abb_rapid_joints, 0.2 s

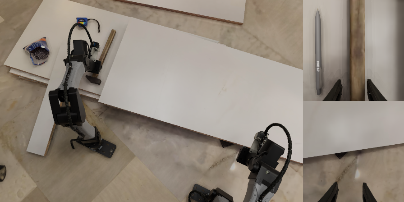R joints -8 59 59 -66 -3 -7, 227 -332 175, 40 0 -92, -1 -100 0, 40. L joints 30 96 68 -38 10 20, 349 481 93, 42 5 -90, 15 -99 1, 40. Camera -19 -7 1100, 30 14 -95, 42 -91 0
T_ROB_R: MoveAbsJ [-7.6,59.5,58.7,-65.8,-3.2,-6.9], vmax, fine, tool0;
T_ROB_R: g_MoveTo 40.4;
T_ROB_L: MoveAbsJ [30.2,95.8,67.9,-38.4,9.5,19.6], vmax, fine, tool0;
T_ROB_L: g_MoveTo 40.2;

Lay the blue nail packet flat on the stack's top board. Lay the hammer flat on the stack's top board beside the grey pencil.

T_ROB_R: g_MoveTo 40.2;
T_ROB_L: MoveAbsJ [31.2,91.0,76.8,-52.1,9.9,20.6], vmax, fine, tool0;
T_ROB_L: g_MoveTo 40.6;
